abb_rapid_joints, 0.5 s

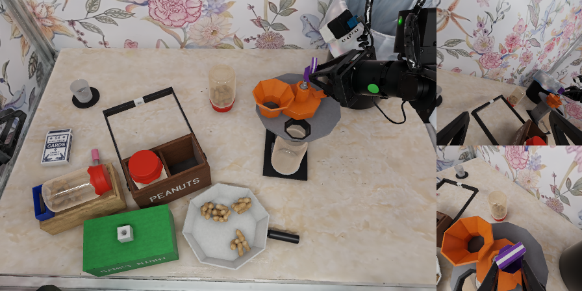R joints 4 93 83 -31 -33 -27, 433 -178 257, 59 60 -55, 73 -69 2, 26. L joints 43 80 32 61 74 -46, 323 392 261, 86 -51 7, -46 -70 55, 92. Camera 3 -1 710, 51 3 -86, 3 -100 -2
T_ROB_R: MoveAbsJ [4.3,92.7,82.8,-31.5,-33.4,-27.3], vmax, fine, tool0;
T_ROB_R: g_MoveTo 26.3;
T_ROB_L: MoveAbsJ [43.2,80.4,31.6,60.9,74.0,-45.6], vmax, fine, tool0;
T_ROB_L: g_MoveTo 91.9;

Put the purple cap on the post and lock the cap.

T_ROB_R: MoveAbsJ [4.7,92.2,83.7,-33.3,-36.9,-28.0], vmax, fine, tool0;
T_ROB_R: g_MoveTo 21.7;
T_ROB_L: g_MoveTo 91.4;
